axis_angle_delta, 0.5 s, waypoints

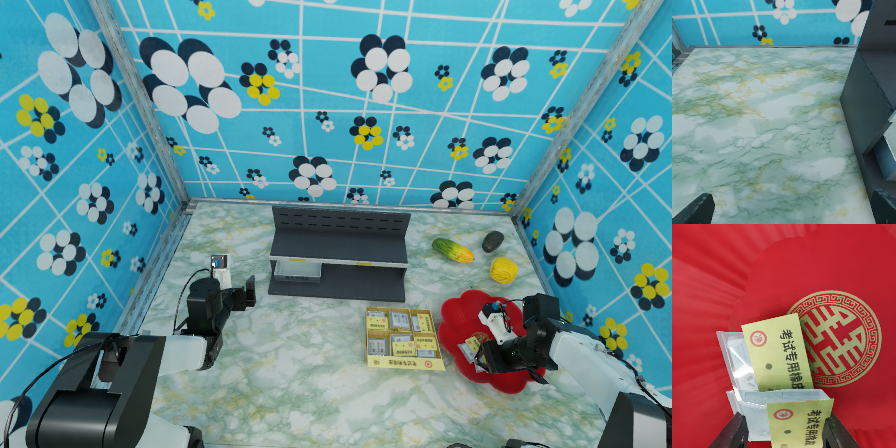R 230 -328 30, 20 19 -96, 19 -97 -15, 42. L 388 304 82, 92 2 -40, 3 -100 1, 93. Camera -51 45 797, 67 0 -74, 3 -100 3

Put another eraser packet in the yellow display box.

right position: -0.1 1.6 5.6; rotation: -0.30 0.10 0.95 13.4; gripper: 3.9
left position: 0.0 0.0 0.0
